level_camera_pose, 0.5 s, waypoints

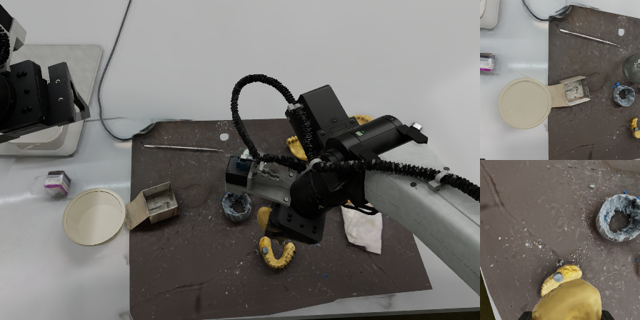R 52 585 246, -42 91 4, 25 8 97, 41. L -237 418 307, 19 90 39, 96 -25 13, 94. Camera 702, 0 86 51, 100 0 0
R513646311458591504525508597041 L441605327519590539596475513094

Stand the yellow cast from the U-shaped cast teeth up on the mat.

R505639316429570495533540585035 L452608328547584527576446536094
